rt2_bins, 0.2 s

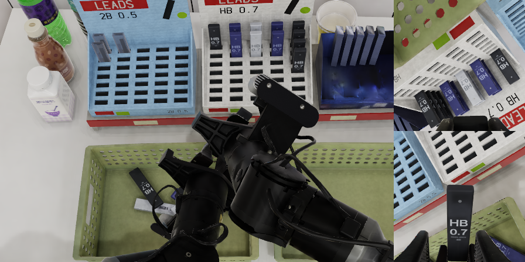R 309 35 250, 66 19 -73, -28 -83 -47, 25. L 310 74 176, 88 -4 -46, 29 82 49, 19. Camera -3 -3 879, 44 14 -89, 10 -99 -10

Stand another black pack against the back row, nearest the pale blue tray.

0 138 127 119 130 133 127 165 127 127 128 127 128 127 236
